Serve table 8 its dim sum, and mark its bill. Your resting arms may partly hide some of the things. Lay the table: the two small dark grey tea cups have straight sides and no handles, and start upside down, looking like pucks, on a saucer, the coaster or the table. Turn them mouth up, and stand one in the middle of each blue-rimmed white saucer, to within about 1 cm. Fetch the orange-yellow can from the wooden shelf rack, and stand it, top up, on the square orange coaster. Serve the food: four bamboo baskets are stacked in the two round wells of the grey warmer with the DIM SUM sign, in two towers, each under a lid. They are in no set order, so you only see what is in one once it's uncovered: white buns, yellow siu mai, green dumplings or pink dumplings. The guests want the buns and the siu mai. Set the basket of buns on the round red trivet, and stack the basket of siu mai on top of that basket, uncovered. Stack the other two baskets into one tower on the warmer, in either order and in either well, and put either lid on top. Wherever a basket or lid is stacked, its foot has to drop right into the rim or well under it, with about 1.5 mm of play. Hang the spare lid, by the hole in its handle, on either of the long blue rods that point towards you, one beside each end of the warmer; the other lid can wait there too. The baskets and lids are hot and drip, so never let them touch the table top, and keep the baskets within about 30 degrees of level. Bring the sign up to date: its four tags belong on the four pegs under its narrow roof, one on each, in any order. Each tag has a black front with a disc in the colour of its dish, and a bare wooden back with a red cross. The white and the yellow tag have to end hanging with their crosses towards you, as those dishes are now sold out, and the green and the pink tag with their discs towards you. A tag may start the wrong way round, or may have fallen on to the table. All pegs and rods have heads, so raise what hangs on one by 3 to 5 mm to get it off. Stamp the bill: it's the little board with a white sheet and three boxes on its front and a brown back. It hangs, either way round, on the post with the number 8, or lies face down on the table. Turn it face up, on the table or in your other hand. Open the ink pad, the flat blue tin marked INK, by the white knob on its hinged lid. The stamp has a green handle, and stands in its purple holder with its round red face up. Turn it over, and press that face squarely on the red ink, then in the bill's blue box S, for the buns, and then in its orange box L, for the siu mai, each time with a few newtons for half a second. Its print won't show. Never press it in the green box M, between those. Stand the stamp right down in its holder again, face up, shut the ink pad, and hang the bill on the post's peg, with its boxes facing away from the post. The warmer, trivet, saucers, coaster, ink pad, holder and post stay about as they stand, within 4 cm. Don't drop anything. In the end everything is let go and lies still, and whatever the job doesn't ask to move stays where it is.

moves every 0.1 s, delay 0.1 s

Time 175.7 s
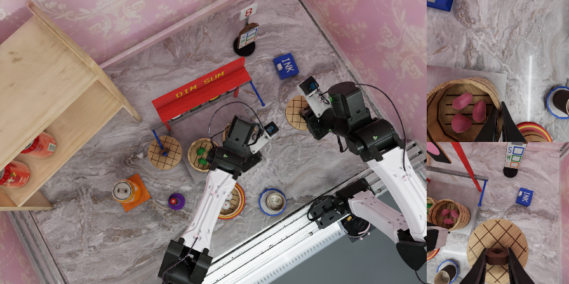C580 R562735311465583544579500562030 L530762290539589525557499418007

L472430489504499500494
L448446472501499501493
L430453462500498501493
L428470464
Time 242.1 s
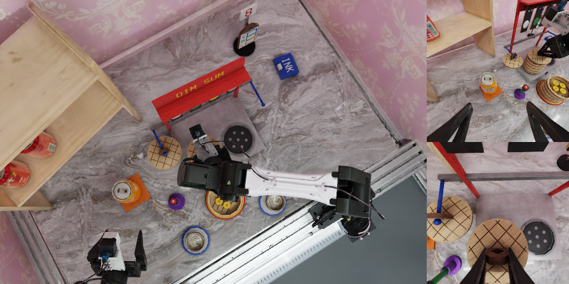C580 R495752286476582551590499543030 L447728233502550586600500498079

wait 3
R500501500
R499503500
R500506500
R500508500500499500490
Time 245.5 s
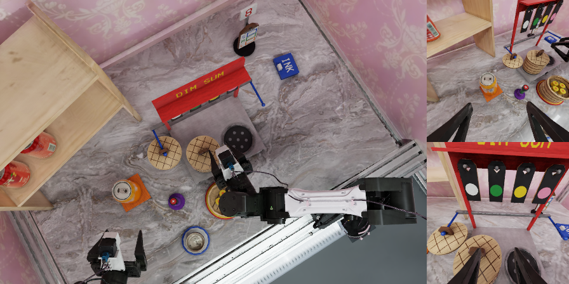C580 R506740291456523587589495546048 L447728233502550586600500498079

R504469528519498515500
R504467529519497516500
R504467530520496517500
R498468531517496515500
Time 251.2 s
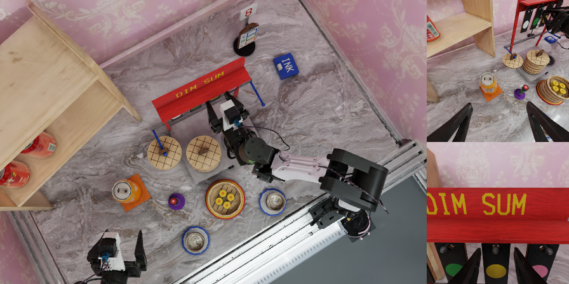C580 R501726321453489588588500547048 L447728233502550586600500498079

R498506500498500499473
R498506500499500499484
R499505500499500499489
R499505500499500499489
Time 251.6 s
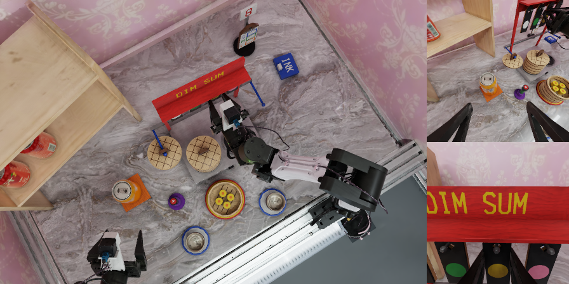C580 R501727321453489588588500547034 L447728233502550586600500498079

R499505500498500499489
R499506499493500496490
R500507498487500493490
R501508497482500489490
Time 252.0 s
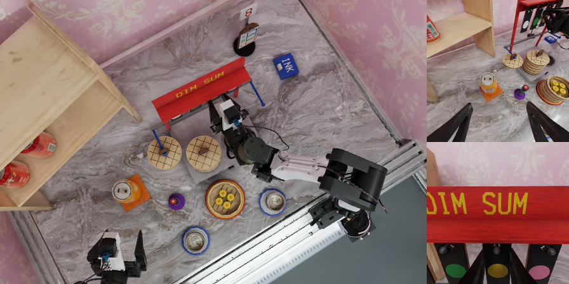C580 R501726321454492588588501547034 L447728233502550586600500498079

R502510495480500487490
R503511494479501487490
R505514493478501486490
R506515492479501487490
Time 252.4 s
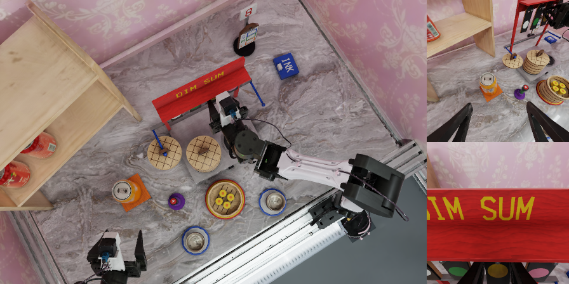C580 R500726321454511588589501546034 L447728233502550586600500498079

R508514490482501488490
R509512488487501491490
R510511486491500493490
R509509485494499495490
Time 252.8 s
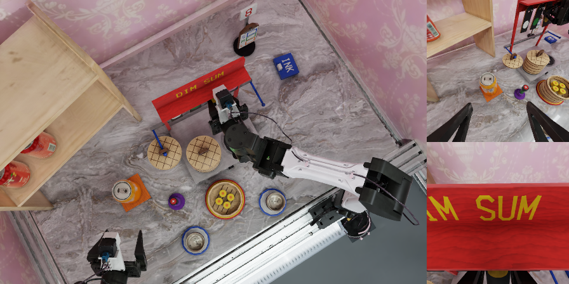C580 R501726320456524586589501545034 L447728233502550586600500498079

R509506485495499495490
R509505486496500496490
R509503486497500496490
R509502485498500496490
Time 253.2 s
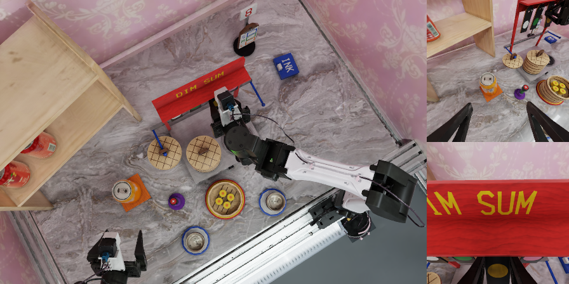C580 R502726318456527586589501545034 L447728233502550586600500498079

R509501485498500497490
R508501487
R509501487
R509500487
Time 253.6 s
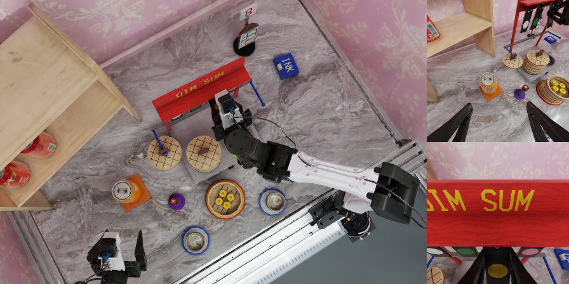C580 R503726316456528585589500546034 L447728233502550586600500498079

R509501487
R508501490
R509502493
R509502495
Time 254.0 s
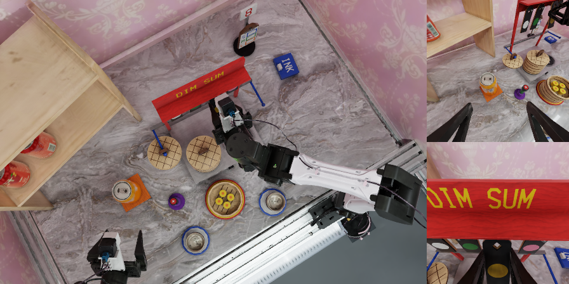C580 R503726314455529585588500547034 L447728233502550586600500498079

R509501495
R509501495
R509501495
R509501495
R509500496
R509500495
R507499496
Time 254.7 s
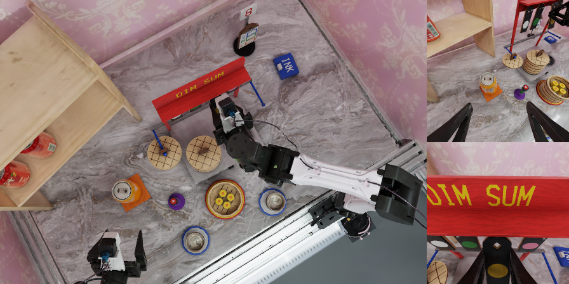C580 R504726314455529584588500547033 L447728233502550586600500498079

R506500497
R506501498
R506501498
R505501498
R505501498
R505501498
R505501498
R505501498
R506501498
R506501498
R505500498
R504499498
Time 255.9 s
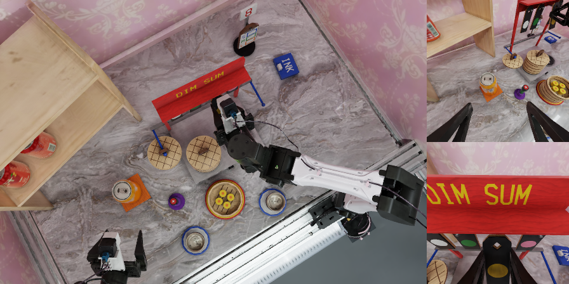C580 R504726314456530585589500546033 L447728233502550586600500498079

R504499498
R503499498
R503499498
R503499498
R503500499
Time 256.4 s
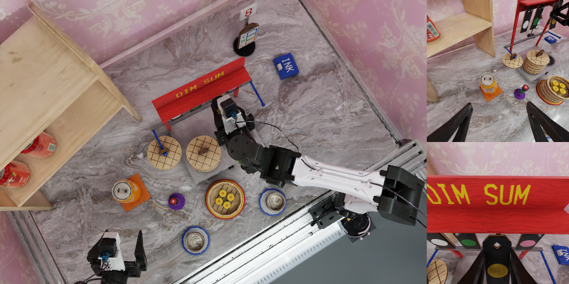C580 R505726313456530585589500546033 L447728233502550586600500498079

R503500499
R506498483501495502490 L519502509504512497500
R510496466501489504490 L537503517507523493500
R510492457502477508490 L555503524511533489495
R504485458502467512490 L563504527513538487495
R497484459503459514490 L564502528515540486494
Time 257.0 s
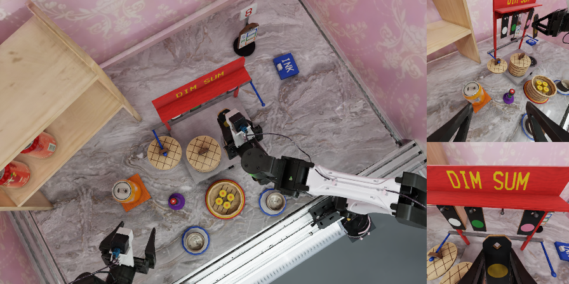C580 R510726302441528576580503560033 L461729238530543585595493471075

R491484457503455514490 L564498528517541486500
R488485452504452514490 L562494527518540487495
R488484447504450515490 L561491525520539487500
R489486445504448515490 L556488523520535489500
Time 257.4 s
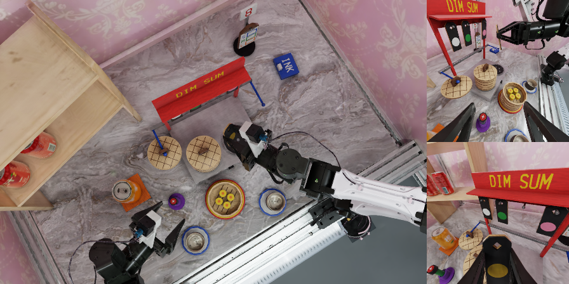C580 R510725291414520547550512586033 L481732247569526568573483433069

R490488443504447515490 L552486521520532490500
R493486440504447516490 L543484519518523493500
R496485438503446517490 L537487517514515496500
R500483438504448517490 L526487512511507498500
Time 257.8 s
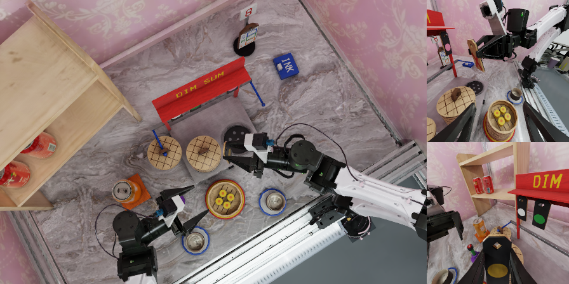C580 R508724278400508504505517598033 L496731254587511548549487414069

R504482441504450517490 L517490509508503499500
R507482452504460514490 L510494510505499500500
R508485465504471511490 L508498511503498500500
R508487477504480509490 L505500510501497500500
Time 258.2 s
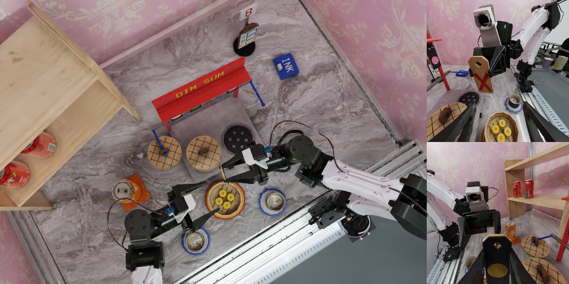C580 R507722265406496465465515592033 L502729254589507544545492411069

R506490484503485507490 L502500508501497500500
R503494491502490505490 L499500507501497500500
R502495496501494503490 L499500506
R501496499501497502490 L500501506
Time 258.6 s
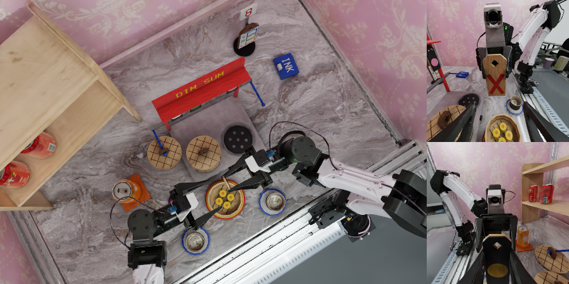C580 R509720260412492454453512588033 L502728255589507545545492411069

R501497500 L500502505
R500498501 L500502505
R500498501 L500502505
R500498502 L500503505
R500498501 L500503505
R500498502 L500503505
R500498502 L500503505
R500498502 L500503505
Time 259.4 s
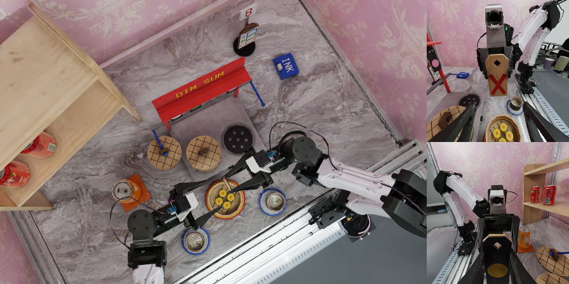C580 R509720260412492453453511587033 L502728256589507545546493411069

R500498502 L500502504
R500498502 L500501503
R499498501
R499498501
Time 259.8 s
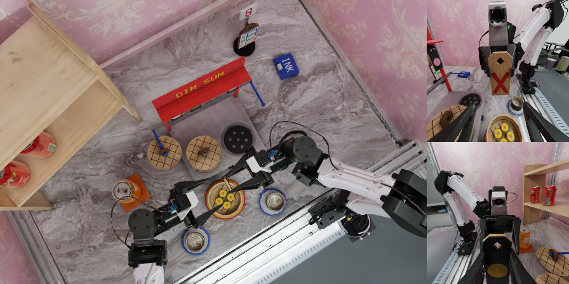C580 R509720260412492453452511587033 L502729256588507546547492412069

R499498501
R499499501
R498499501
R498499501
R498499501
R498499501
R498499501
R498499501
R498498501
R499499501
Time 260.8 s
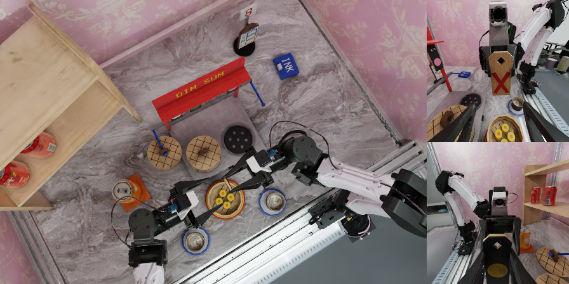C580 R509719260412492453452510587033 L502729257588507547547492412069

hold
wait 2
L511500505
L523501510499499500500
L526501512
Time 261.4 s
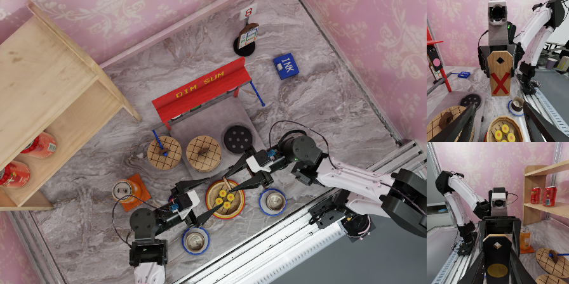C580 R509719260412492453452510587033 L506729257589507545546492411069

L520501513
L510500513500496499500
L507499511500497499500
L504499507
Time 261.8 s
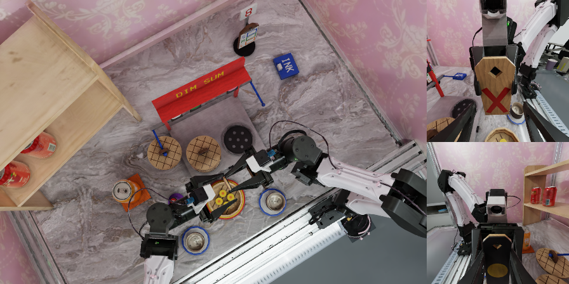C580 R509719260412492453452510587033 L512730261589508546546490412069

L501498504
L499498502501498500460
L498500501500499501460
L499500500500499501471
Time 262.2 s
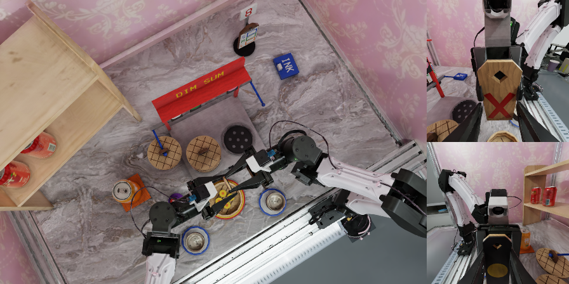C580 R509719260412492453452510587033 L513730261588507546547490412034

L499500500500499501488
L499500500500499501488
L499500499500499500489
R500500500500500500526
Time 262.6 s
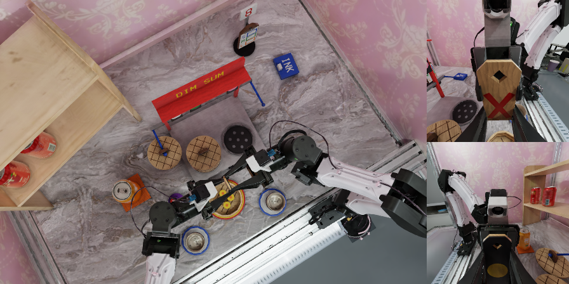C580 R509719260412492453452510587033 L513730261588507546547490412033

R500500500500500500526
R500500500500500500518
hold
hold
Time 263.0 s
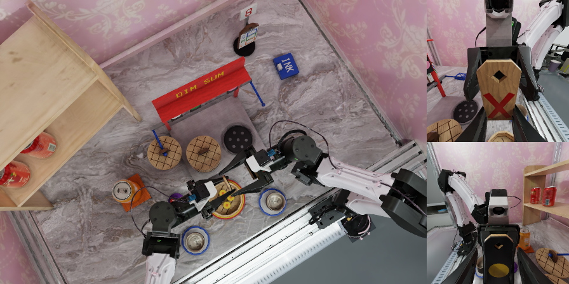C580 R509719260412492453452510587057 L512730262588508547548491413033

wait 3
R517504507 L488503499499492501490
R533507514500500499500 L476505500498484501490
R543512520500505495500 L480509516498473502490
R544512516500507491500 L488512534498466502490
R534506513501510490500 L494508549499460502490
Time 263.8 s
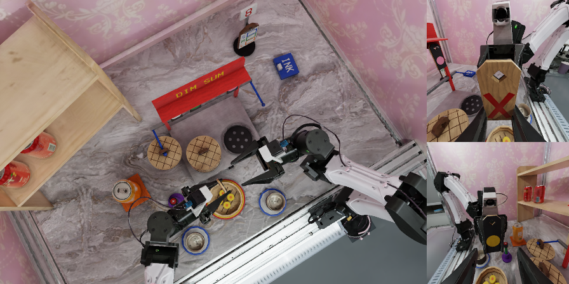C580 R519719268409493460459510591057 L509731263577509563563491423033

R526508515501513487500 L494502555501457501490
R522518518498515483505 L488500558502453502490
R522521520497517481505 L484496560503450501490
R527524523497520480506 L482500558502448502490
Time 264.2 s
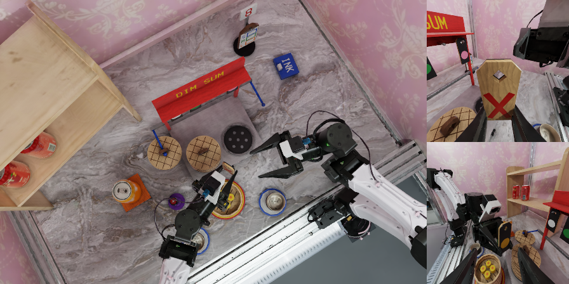C580 R528717274403502475475508596061 L513734276550512586587493451033

R531527523497522478500 L480506556501447503490
R538528527497526476509 L478507554501446503490
R543529529498528474508 L477507551501445503490
R549530531498531472509 L476506549500445503490
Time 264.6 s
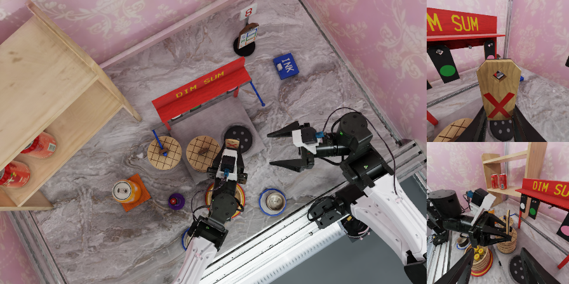C580 R541719286403522508510507599072 L514735296500511599600497501033

R552531530498532471506 L476507547500445503490
R544529523497526475505 L472509540499457503490
R535526516497520479500 L469513532497468504490
R523521508497513485500 L471515518495480504490
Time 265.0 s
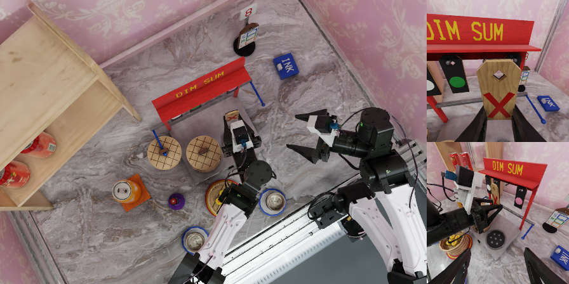C580 R552724295414540533537503593077 L512733308465508593593496535033

R517514504498509489500 L477513514496488503490
R513510503499507491500 L482513512496493503490
R512506503500506493500 L487514513496496503490
R508504501500504495500 L491514511496497503490
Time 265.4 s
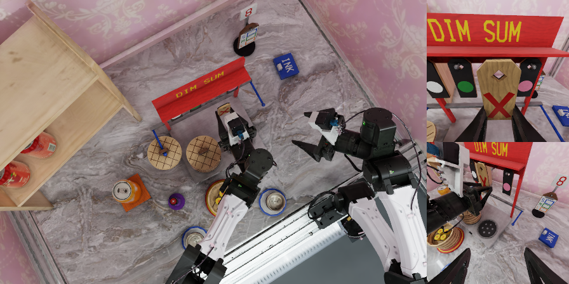C580 R556727297421548539545501589077 L507733311457508590590497543033

R506503499500502497500 L493514509496498503490
R503502498 L495513507496498502490
R502501497 L495513507497498502490
R501501497 L495513506497498502490
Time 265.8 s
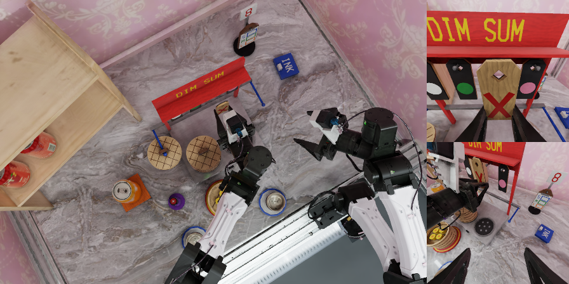C580 R558727298423549541547500588077 L507733312457509590590497544033

R501501497 L495514506497498502490
R501501497 L495514506497499502490
R501501497 L495514506497499502490
R501501497 L495514506497498502490
R501501496 L495514506497498502490
R501500497 L495513506497499502490
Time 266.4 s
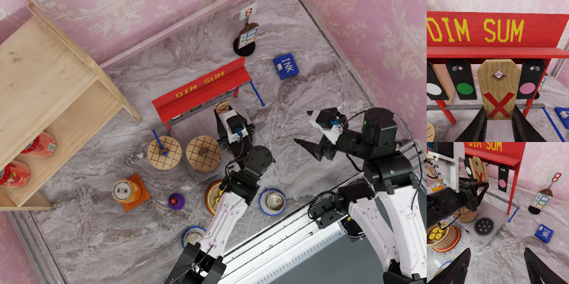C580 R558728298423549541547500588077 L507733312456509590590497544033

R501500497 L495513506497499502490
R501499498 L495513506497498502490
R501499498 L495513506497498502490
R500499498 L495513506497499502490
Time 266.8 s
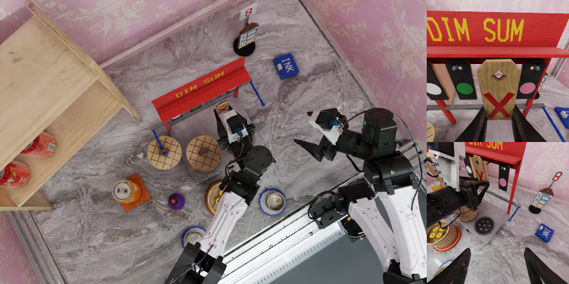C580 R558728297423550541547500588077 L507733312456509590590497544033

R500499498 L495513506497498502490
R500499498 L495513506497498502490
R500499498 L495513506497499502490
R500499498 L495513506497499502490
R500499498 L495513506497498502490
L495513506497498502490
L495513506497498502490
L495513506497499502490
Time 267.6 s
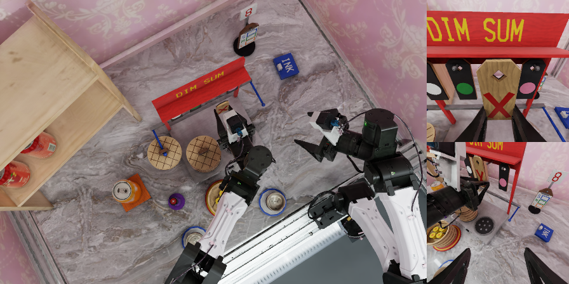C580 R558728297423550541547500588077 L507733312456509590590497544033

L495513506497498502490
L495512505497499502490
L496509504498499502490
L497507504
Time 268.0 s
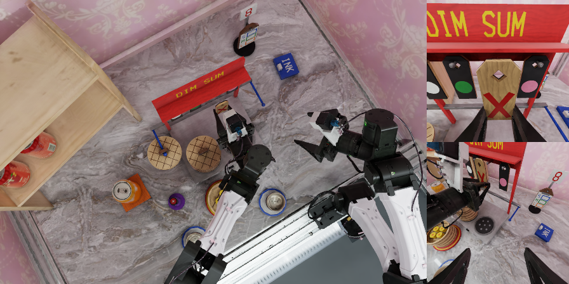C580 R558728297424550541547500588077 L506735313456509589590498544033

L496507505
L495507506
L495507506
L496506506
L497506505
L498506505
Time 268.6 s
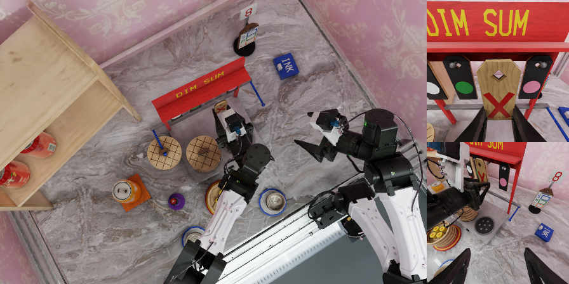C580 R558728297423550541547500588077 L506735313455509589589498545033

L498506504
L498506504
L498506504
L498506504
L498506504
L498506504
L498504503
L499502502
hold
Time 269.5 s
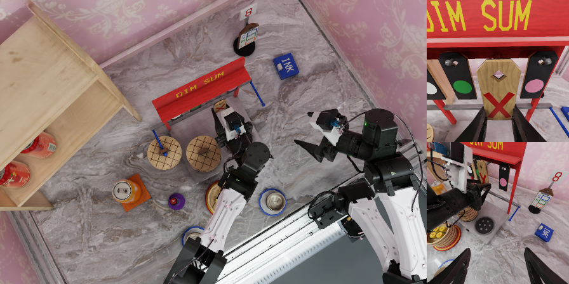C580 R558728297423550541547500588077 L505737314455510589589500545033

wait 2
L499500504
L497500507500499500490
L496500509501499499490
L496501508501498499490
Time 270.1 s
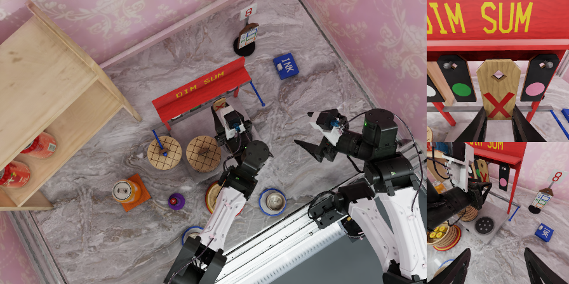C580 R558728297423550541547500588077 L504736316454509588589499546033

L497502507
L497502506
L498501504
L498502502
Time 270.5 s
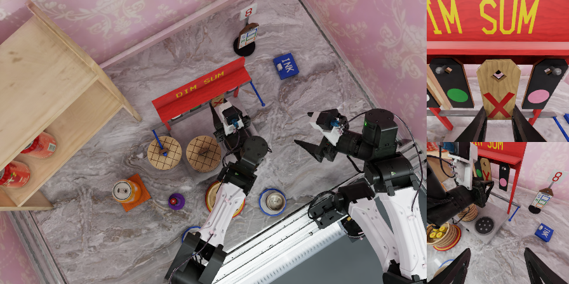C580 R558728297423550541547500588077 L503736318453508588588498548033

L500502501
L501502500
L501502500
L501503500
L501503500
L501503500
L501503500
L501503500
L501502500
hold
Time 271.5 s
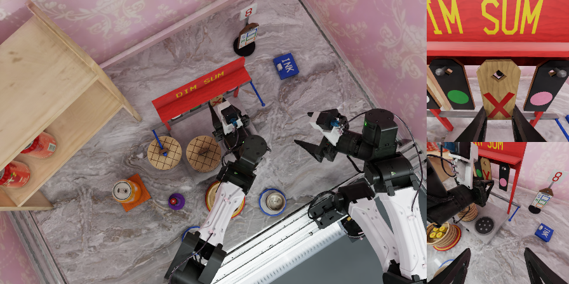C580 R558728297423550541547500588077 L503736318453509588588498548033

hold
hold
hold
L499500503501499500490
L498500506
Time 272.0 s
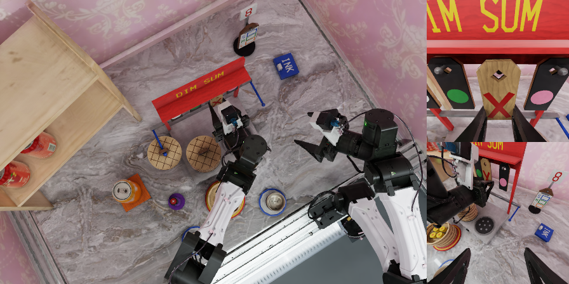C580 R558728297423550541547500588077 L503736318453509588588499548033

L497500506
L496500506502499499490
L495500508
L495500508
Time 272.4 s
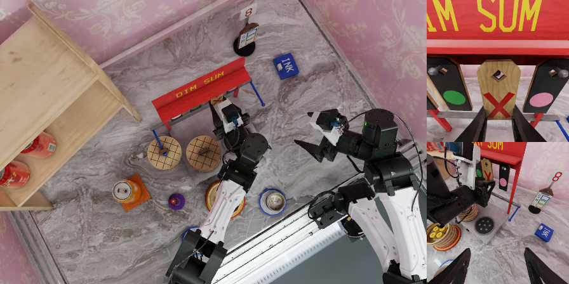C580 R558728297423550541547500588077 L503737319451508587587497549033

L494500510501499499490
L496500509
L498499507
L499500503
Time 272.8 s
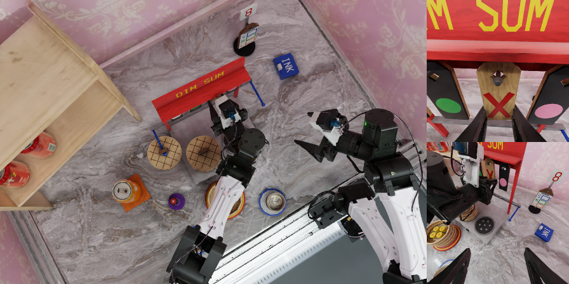C580 R558728297423550541547500588077 L501736322451507587587496550033

L499501501
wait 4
L499501500501500500490
hold
L499501500501500500514
L499500500501500499513
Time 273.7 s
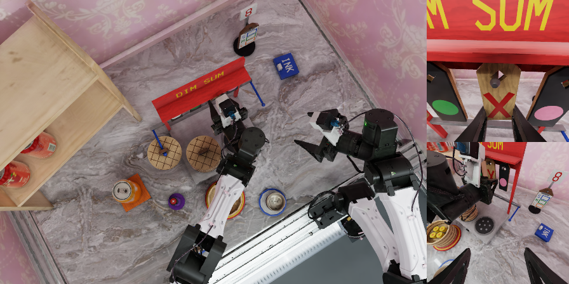C580 R558728297423550541547500588077 L501737323450508587587497550035

L499500500501500499510
hold
hold
hold
